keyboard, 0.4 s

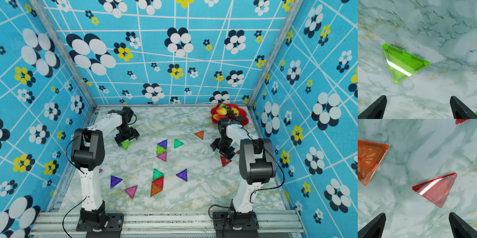R 235 849 434, 0 100 -5, 69 -4 -72, 84. L -297 851 518, -1 100 -1, 80 1 60, 84. Camera 898, 0 77 64, 100 0 0

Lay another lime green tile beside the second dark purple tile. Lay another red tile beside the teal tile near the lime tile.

R> d16 f12 s7 e5 L> a19 f5 w11 q3
